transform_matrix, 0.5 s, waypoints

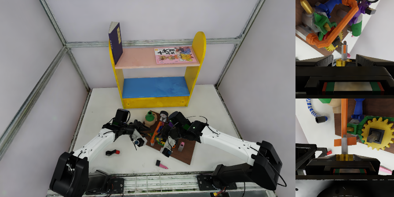R 206 -9 150, 15 63 -76, -33 -69 -64, 35. L 240 66 160, 8 -87 -49, 47 -40 79, 38. Camera -118 62 877, 65 -1 -76, -3 -100 -2
right matrix: 0.931 -0.334 0.147 0.206 -0.348 -0.691 0.634 -0.009 -0.110 -0.641 -0.760 0.150; gripper: 0.035
left matrix: 0.881 0.466 0.078 0.240 0.290 -0.401 -0.869 0.066 -0.374 0.788 -0.489 0.160; gripper: 0.038

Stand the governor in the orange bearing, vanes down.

right matrix: 0.935 -0.324 0.145 0.206 -0.337 -0.685 0.646 -0.005 -0.110 -0.653 -0.749 0.153; gripper: 0.024
left matrix: 0.880 0.470 0.071 0.238 0.281 -0.394 -0.875 0.065 -0.383 0.790 -0.479 0.162; gripper: 0.037
